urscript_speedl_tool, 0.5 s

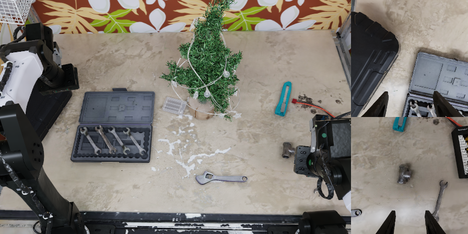R 308 743 301, 6 87 48, 99 1 -14, 40. L -363 721 535, -5 95 32, 98 -1 19, 59. Camera 853, -4 86 51, 100 4 0

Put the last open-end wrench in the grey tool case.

speedl(in_tool([0.001, 0.137, 0.085, -0.28, -0.02, 0.51]), a=5) # right
rq_move(142) # right
speedl(in_tool([0.000, 0.000, 0.000, 0.00, 0.00, 0.00]), a=5) # left
rq_move(88) # left
